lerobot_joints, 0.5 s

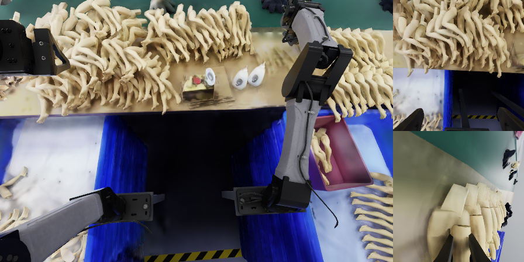R joints -12 160 148 -40 42 -44, 602 -475 47, 28 -74 -60, 15 -59 80, 18. L joints 13 77 99 -85 6 10, 272 278 304, 44 1 -90, 3 -100 0, 92. Camera 39 2 571, 32 -3 -95, -5 -100 2
{"right_j1.pos": -11.8, "right_j2.pos": 160.3, "right_j3.pos": 147.8, "right_j4.pos": -40.5, "right_j5.pos": 42.0, "right_j6.pos": -44.1, "right_grip.pos": 19, "left_j1.pos": 13.1, "left_j2.pos": 77.0, "left_j3.pos": 98.7, "left_j4.pos": -85.2, "left_j5.pos": 5.8, "left_j6.pos": 10.3, "left_grip.pos": 100}

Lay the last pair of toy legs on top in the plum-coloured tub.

{"right_j1.pos": -17.6, "right_j2.pos": 127.1, "right_j3.pos": 119.0, "right_j4.pos": -60.0, "right_j5.pos": 21.4, "right_j6.pos": -53.7, "right_grip.pos": 5, "left_j1.pos": 13.1, "left_j2.pos": 77.0, "left_j3.pos": 98.7, "left_j4.pos": -85.2, "left_j5.pos": 5.8, "left_j6.pos": 10.3, "left_grip.pos": 100}
